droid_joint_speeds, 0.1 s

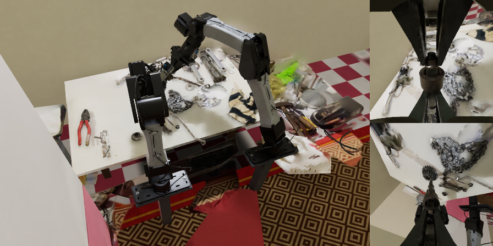R joints 25 122 122 -70 -30 88, 404 46 192, 7 58 -81, -83 -41 -36, 15. L joints -5 93 51 6 40 50, 408 87 138, 56 -69 -46, -82 -42 -38, 15. Camera -441 303 856, 62 -23 -75, -35 -94 0

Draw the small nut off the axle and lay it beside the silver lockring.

[0.00, 0.00, 0.00, 0.00, 0.00, 0.00, 1.00, 0.00, 0.00, 0.00, 0.00, 0.00, 0.00, 1.00]
